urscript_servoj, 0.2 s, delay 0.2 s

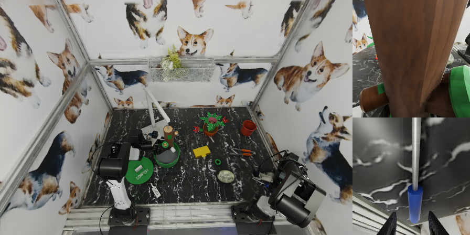R joints -44 74 36 -49 11 -103, 113 -457 29, -10 -17 -98, 86 -51 0, 42. L joints -5 108 41 44 78 21, 340 113 131, 12 -99 -7, -99 -12 2, 51. Camera -129 70 893, 66 -1 -75, -2 -100 -1
servoj([-0.7744, 1.2949, 0.6228, -0.8571, 0.1969, -1.7925]) # right
rq_move(143) # right
servoj([-0.0793, 1.8813, 0.7147, 0.7627, 1.3596, 0.3701]) # left
rq_move(118) # left

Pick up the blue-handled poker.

servoj([-0.7811, 1.3285, 0.5871, -0.7675, 0.1979, -1.8013]) # right
rq_move(143) # left
